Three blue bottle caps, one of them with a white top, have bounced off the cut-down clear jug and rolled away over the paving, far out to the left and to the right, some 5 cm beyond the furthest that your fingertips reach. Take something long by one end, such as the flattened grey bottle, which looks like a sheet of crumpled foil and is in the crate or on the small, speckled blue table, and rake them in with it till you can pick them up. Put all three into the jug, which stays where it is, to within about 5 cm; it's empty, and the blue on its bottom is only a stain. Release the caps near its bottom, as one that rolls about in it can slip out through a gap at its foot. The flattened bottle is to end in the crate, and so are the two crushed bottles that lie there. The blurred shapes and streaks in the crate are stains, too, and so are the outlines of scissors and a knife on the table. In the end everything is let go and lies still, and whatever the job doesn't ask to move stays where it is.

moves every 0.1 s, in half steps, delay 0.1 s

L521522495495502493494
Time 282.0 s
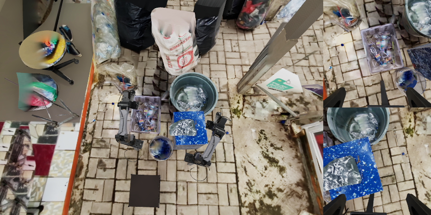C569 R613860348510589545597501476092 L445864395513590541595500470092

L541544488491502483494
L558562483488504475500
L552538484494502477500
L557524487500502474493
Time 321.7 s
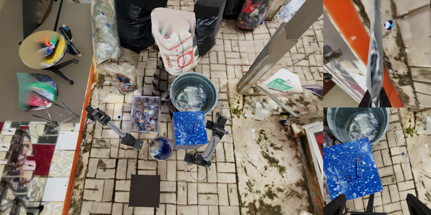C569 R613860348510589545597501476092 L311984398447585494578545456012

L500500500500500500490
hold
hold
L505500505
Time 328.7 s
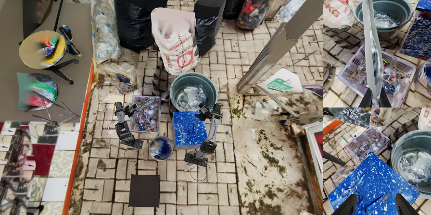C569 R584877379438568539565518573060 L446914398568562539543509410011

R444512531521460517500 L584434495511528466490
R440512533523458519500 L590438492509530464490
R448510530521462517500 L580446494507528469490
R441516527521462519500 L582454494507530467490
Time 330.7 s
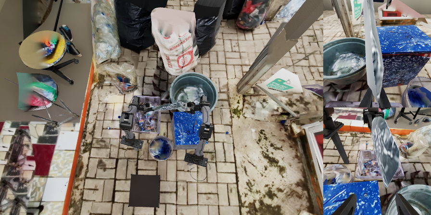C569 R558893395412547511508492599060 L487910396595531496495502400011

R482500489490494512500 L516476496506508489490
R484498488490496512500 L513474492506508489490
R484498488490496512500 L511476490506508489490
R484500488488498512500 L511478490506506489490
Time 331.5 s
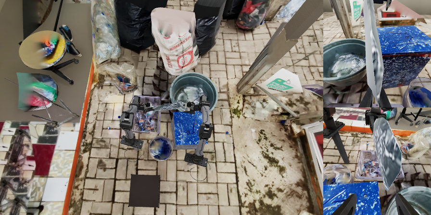C569 R557893395412546510507492599060 L488910397595531495494503400011

R488502490487498510500 L508480489505506491490
R493504491489498508500 L508480489505506491490
R497504494493498505500 L508480489505506491490
L508480489505506491490
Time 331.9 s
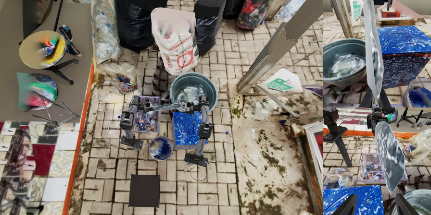C569 R556893394410543508506496600060 L488910397595531495494503400011

R500496498 L508480489505506491490
R500496500 L509480491503506491490
R500496502 L507484491503504493490
R500496502 L503488493
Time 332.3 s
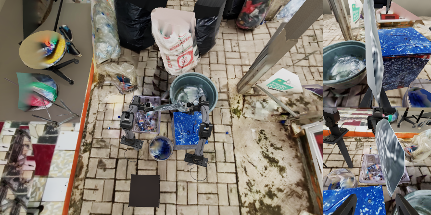C569 R555893393409542507506497600060 L489909397596528493492503400011

R500496502 L501490496
L501492496
L501492496
L499492496
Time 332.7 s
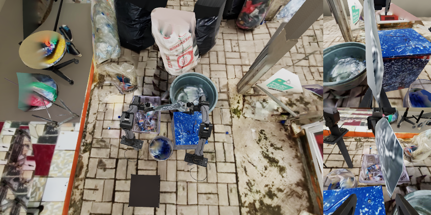C569 R555893393409542507506497600060 L489908397596527493492504400011

L499494494
L501494494
L499494494
L499494494
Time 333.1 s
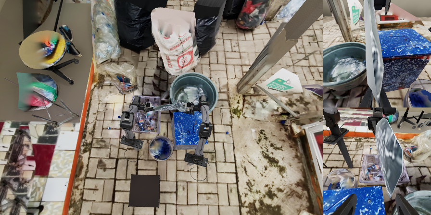C569 R555893393409542506505497600060 L489908397596527493492504400011

R497516521502494488493 L499494494
R492532544502484475493 L499494494
R486548553503480465494 L499494494
R482562539496480462500 L499494494
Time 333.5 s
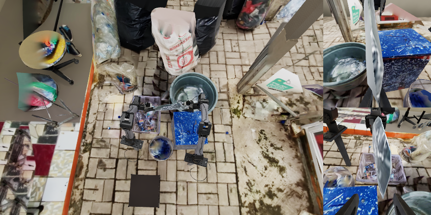C569 R554893400411545505501492600053 L489908397596527493492504400011

R477560508491486469500 L499494494
R475552494490492477500 L499496496
R474546486492498485500 L499496496
R470546490494500489500
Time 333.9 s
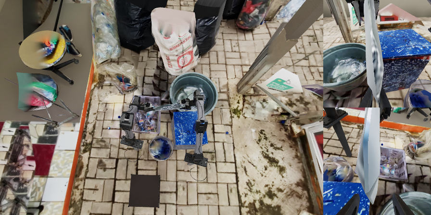C569 R548901403416554497492494599051 L489908396596527493492505400011

R467540499500504490500
R463522508508504489500
R465508507510502488500 L504488501
R466498505510498488500 L506484501503504493490
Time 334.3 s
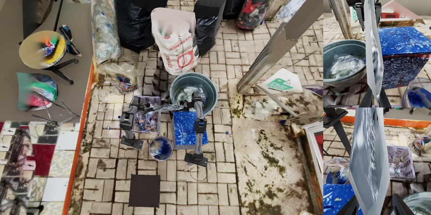C569 R546909402416554495494500600051 L488910396595530494493503400011

R470496501508496489460 L508482501505506491490
R477496495506496489460 L508480499505506491490
R479496495506496489470 L508480501505506491490
R479496495506498489486 L508480501505506491490
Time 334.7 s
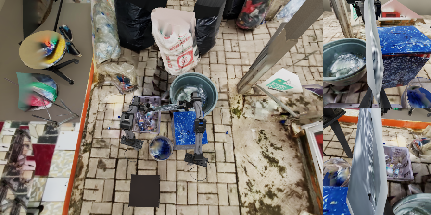C569 R544909403416554496494498600014 L488910396595531495494502400011

R481496495506498489488 L510480500505506491490
R481496495506498489488 L510480500505506491490
R481496497506496489488 L510478500505506491490
R481494497506496489490 L510478500505506491540
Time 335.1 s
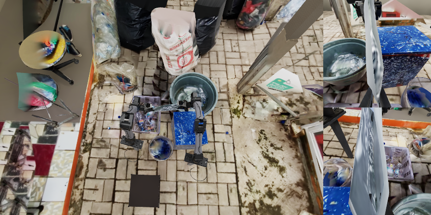C569 R544909403416554496494498600013 L488910396595531495494502400011

R481494497506496489490 L510478500505506491540
R481492497506498489490 L508480501505506491530
R496490503507502491490 L505486507505502495500
R509490507507504491490 L501490510508500497500
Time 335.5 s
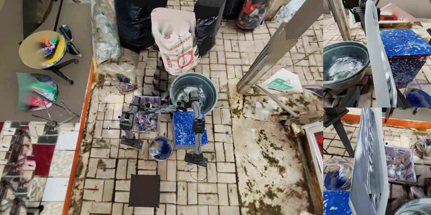C569 R540909402417555493491498600013 L489909395596528492492501400050

R511488508507504493490 L501492510508500499500
R513488508507506493490 L501494510506500501500
R513488508507506493490 L501496508
R534476513503510495490 L472498514503496504500
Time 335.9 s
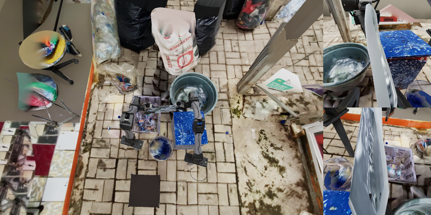C569 R540910402417556493490498600013 L489908395596526492491503400051

R558464520501516496490 L442500519499494504500
R570456522499518496490 L426502521497492505500
R581456528494526499490 L414526521485486508506
R579466527486530502490 L416554509474486512506
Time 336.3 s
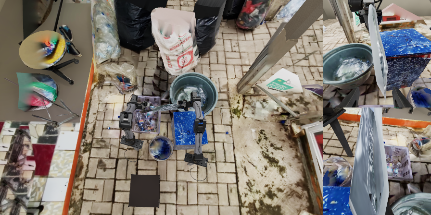C569 R545906404417556498495497600013 L482905399596527497494508400052

R564480521482528503490 L428560503470486513500
R558484526479530505490 L433568510470484515505
R557490530479532507490 L433576514468480517505
R557496532477534510490 L436584518466478519500
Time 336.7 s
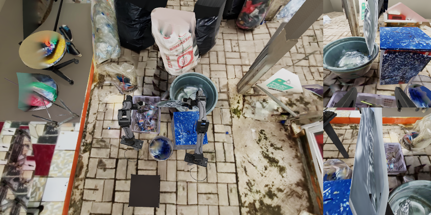C569 R555902408417555506508501600013 L472910401596529503503499400059

R564502533475536510490 L433590522465476521506
R566502539477538511490 L429594525465474521506
R565502543481536511490 L431598523465474521500
R565502545483536511490 L427600523465472521506
